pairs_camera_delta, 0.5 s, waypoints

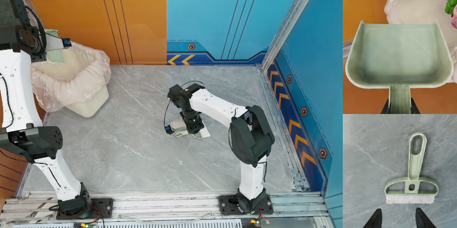R 96 63 878, 18 49 86, -35 -78 52, 40. L -465 -227 686, -42 -21 88, 12 95 28, 19. Camera 851, 2 -53 -85

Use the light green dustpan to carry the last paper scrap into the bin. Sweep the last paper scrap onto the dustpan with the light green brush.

R: position x=+5 y=-7 z=-9 rotation rx=+1.2 ry=-0.3 rz=+1.6 grip=+1 | L: position x=+17 y=-5 z=-13 rotation rx=-3.8 ry=-7.3 rz=+9.1 grip=-19
